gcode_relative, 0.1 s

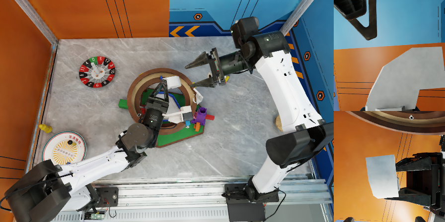R 344 -65 317, -12 93 -35, -95 -21 -23, 53. L 326 21 294, 93 -30 18, 21 7 -97, 37. Camera 33 21 837, 36 -1 -93, -3 -100 0

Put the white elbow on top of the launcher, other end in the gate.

T1 G91 G1 X-0.2 Y5.4 Z-1.4 A-0.5 B-1.1 C0.3 S53.8
T2 G91 G1 X0.0 Y0.0 Z0.0 A0.0 B0.0 C0.0 S0.0
